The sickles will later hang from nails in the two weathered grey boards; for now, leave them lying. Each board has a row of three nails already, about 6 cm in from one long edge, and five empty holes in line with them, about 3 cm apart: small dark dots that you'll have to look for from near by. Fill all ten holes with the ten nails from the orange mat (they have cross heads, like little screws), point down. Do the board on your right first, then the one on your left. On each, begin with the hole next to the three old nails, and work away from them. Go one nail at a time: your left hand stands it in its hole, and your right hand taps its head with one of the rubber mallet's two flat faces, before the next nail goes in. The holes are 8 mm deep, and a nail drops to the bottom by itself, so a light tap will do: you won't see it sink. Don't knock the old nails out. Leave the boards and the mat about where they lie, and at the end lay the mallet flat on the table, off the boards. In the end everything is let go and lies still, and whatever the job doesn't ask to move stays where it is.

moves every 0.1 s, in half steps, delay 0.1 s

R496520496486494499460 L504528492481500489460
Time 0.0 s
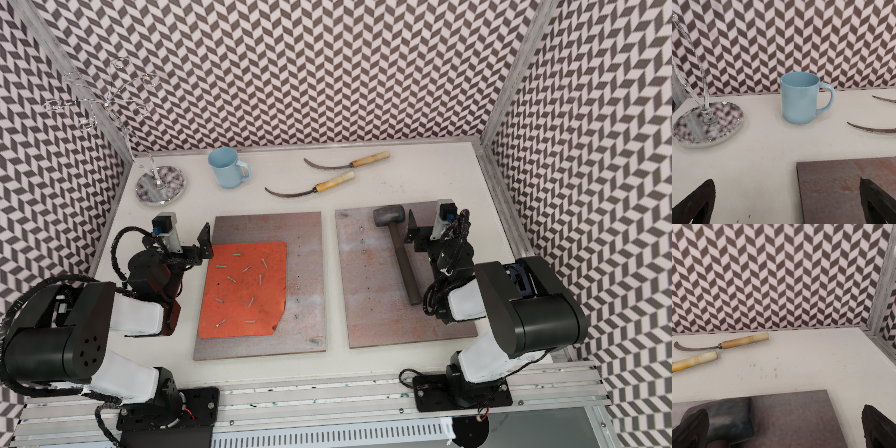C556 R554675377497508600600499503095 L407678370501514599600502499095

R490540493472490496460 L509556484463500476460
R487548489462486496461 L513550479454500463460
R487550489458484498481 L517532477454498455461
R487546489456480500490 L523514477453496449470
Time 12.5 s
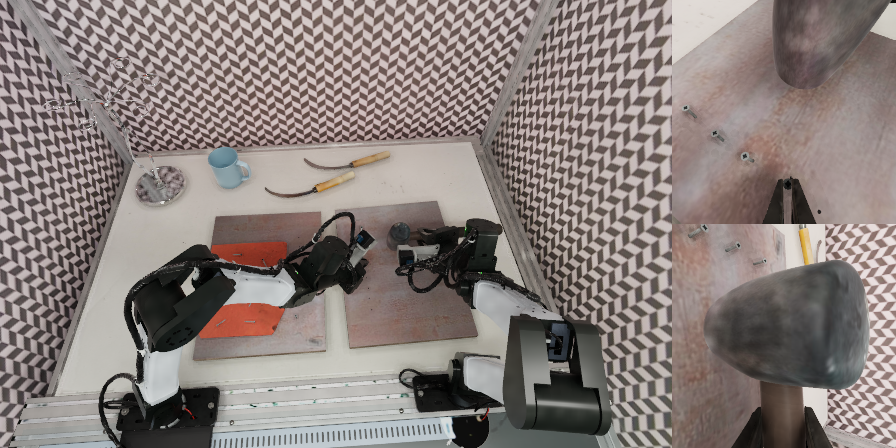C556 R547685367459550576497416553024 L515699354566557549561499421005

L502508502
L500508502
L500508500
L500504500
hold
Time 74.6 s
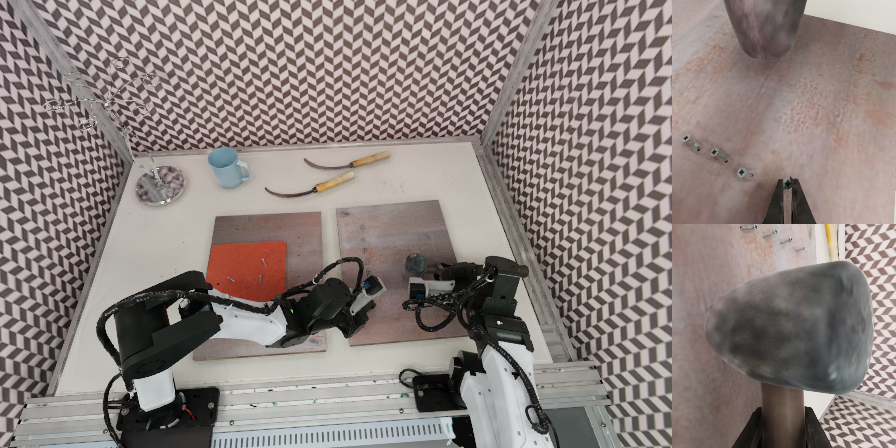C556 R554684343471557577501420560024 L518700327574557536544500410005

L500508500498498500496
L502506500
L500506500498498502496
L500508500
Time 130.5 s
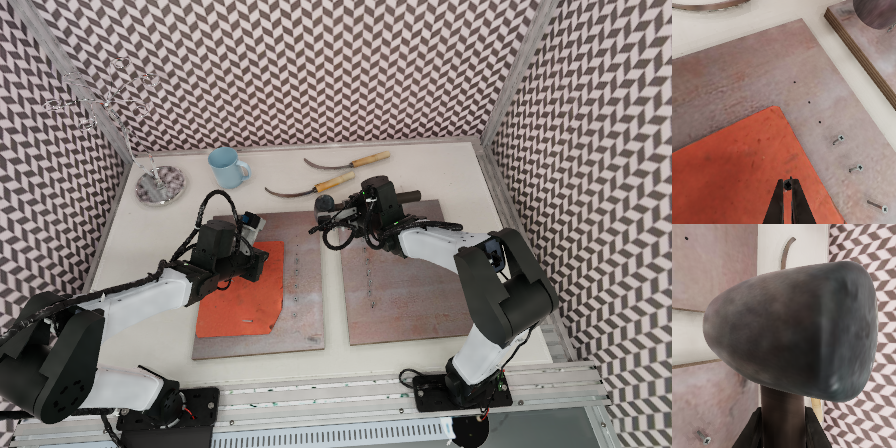C556 R502682386454558568490421561024 L455694359544568558585488449005

L597494519541544486496
L585490513531536482496
L568472510525528481496
L552470501519524483496
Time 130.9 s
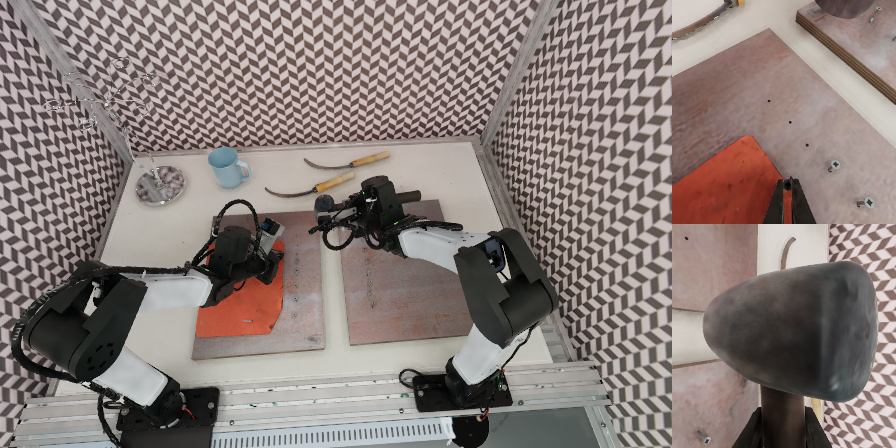C556 R502682386454558568490421561024 L463700362550562560580494440005

L542472494513522485496
L538470496513522487496
L540466498513522485496
L540466498513520485496
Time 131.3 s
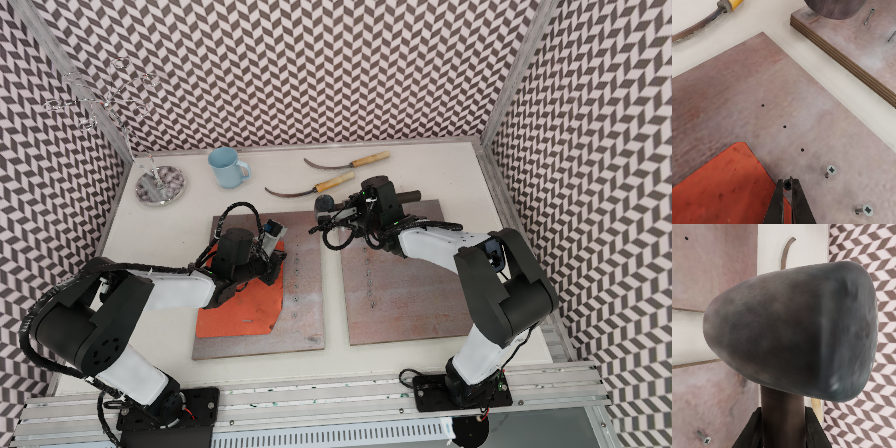C556 R502682386454558568490421561024 L463700361551562560579495438005

L538466500511520485496
L534466500511516487496
L528468504511512489496
L522470507509508490496
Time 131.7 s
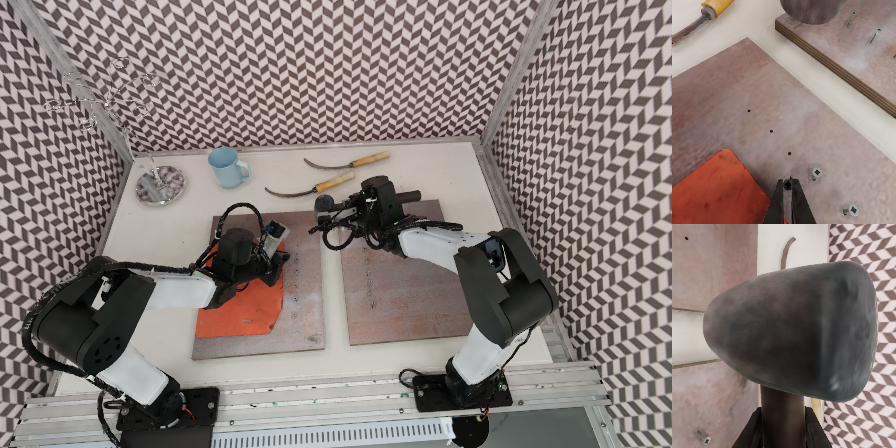C556 R502682386454558568490421561024 L466699360557559557574493433005

L514476507506504492496
L506482508504502494496
L504486508
L500490508
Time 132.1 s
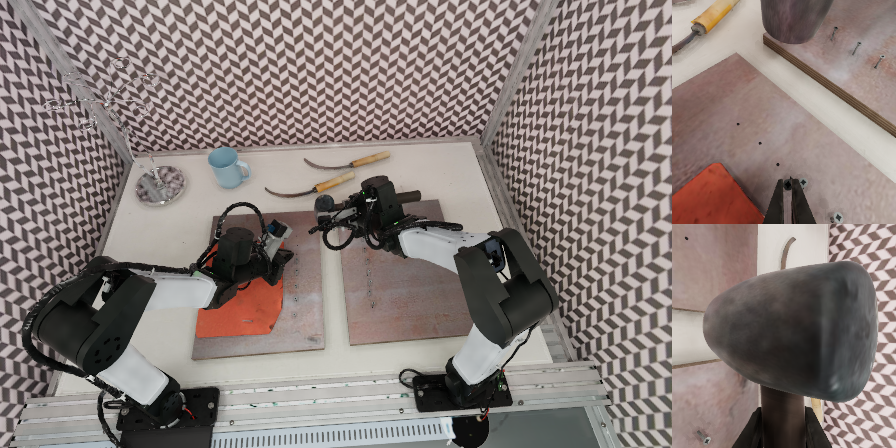C556 R502682386454558568490421561024 L468697360560557556572492431005

L500492506
L498494506
L500496504
L500496502
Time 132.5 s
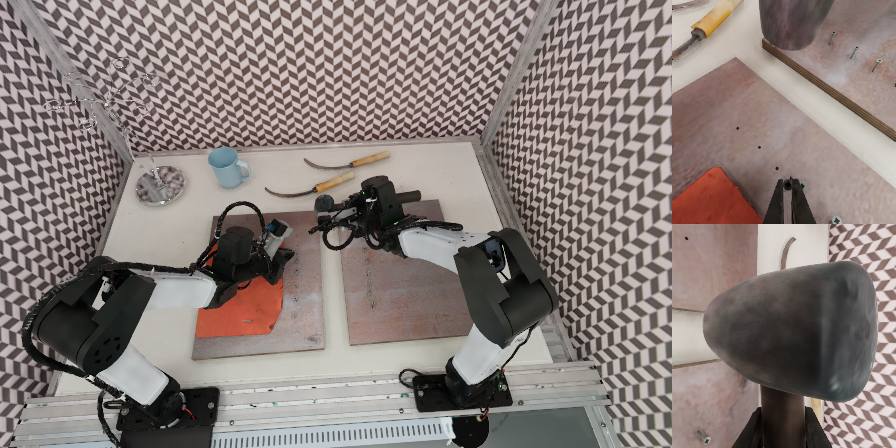C556 R502682386454558568490421561024 L469697360561556557572492431005

L498498502
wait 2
L502504508
L507510514500500504496
L509514521
L509526519496500506496
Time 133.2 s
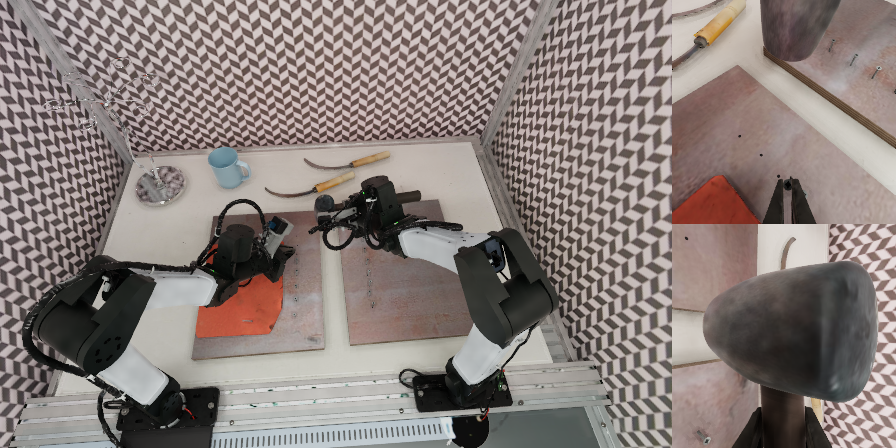C556 R502682386454558568490421561024 L470695363561554558572493431005

L501532510494498506496
L498528504494498506496
L496524500496498506496
L496520500496498504496
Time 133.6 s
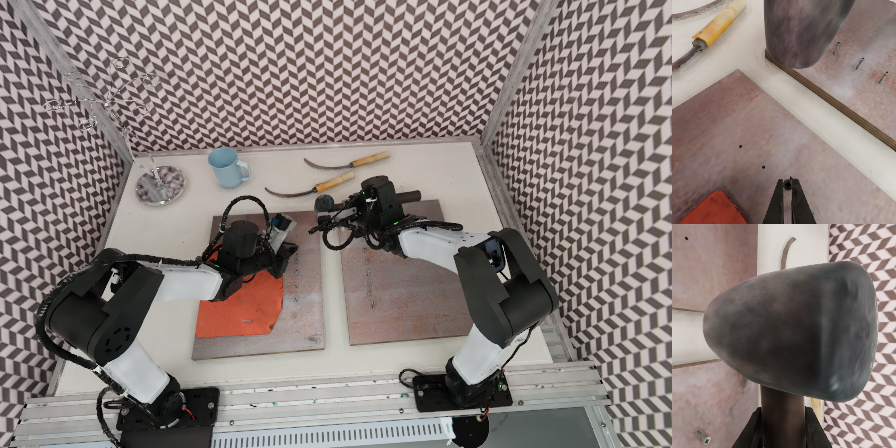C556 R502682386454558568490421561024 L471696364561555557572493431005

L496522500496498504496
L494522500496498504496
L496522498496498504496
L496516500
L498508500
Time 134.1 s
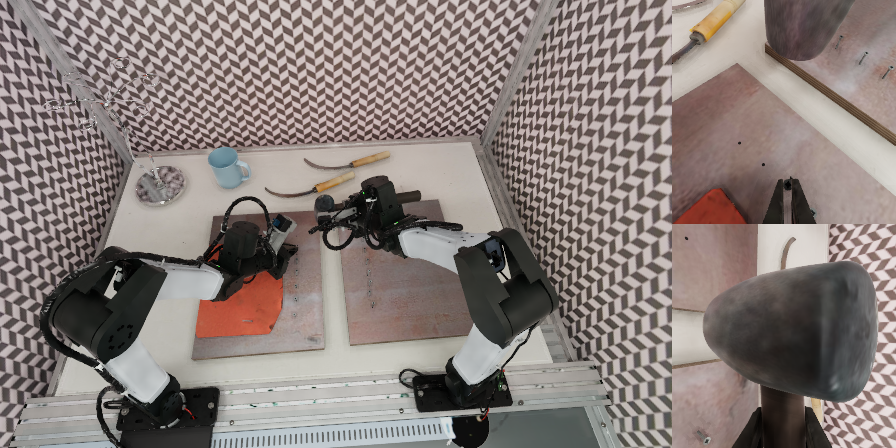C556 R502682386454558568490421561024 L470699364560557556572492431005

L498504500
hold
hold
hold
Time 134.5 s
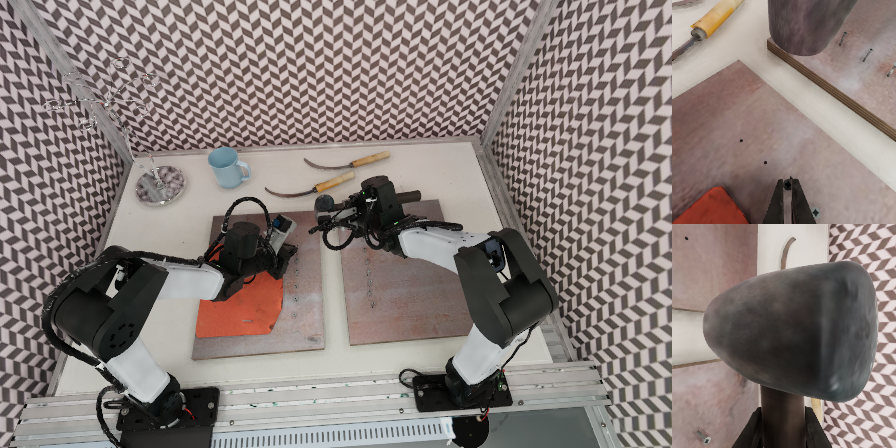C556 R502682386454558568490421561024 L470699364559557557573493432005

L500502500492494494496
L500502500485486487496
L500504500485488487496
L500504500488492491496
L500506502492496496496
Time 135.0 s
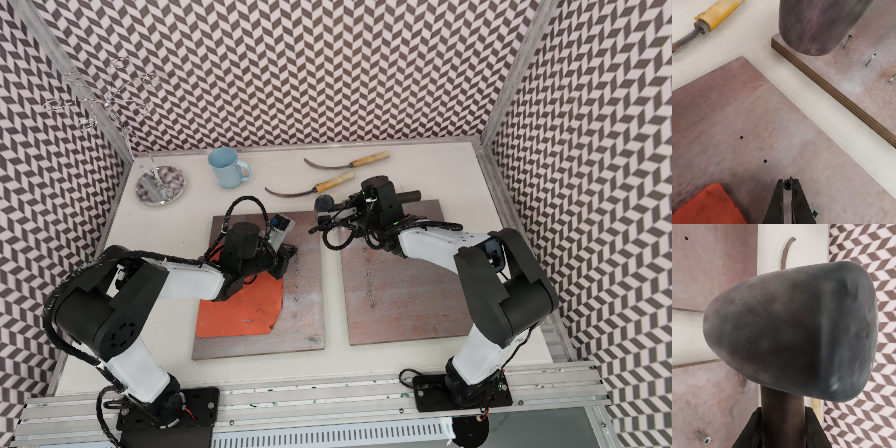C556 R502682386454558568490421561024 L470700364559558557575486436005

L502506500494498498496
L504504500
L504504500
L502506500
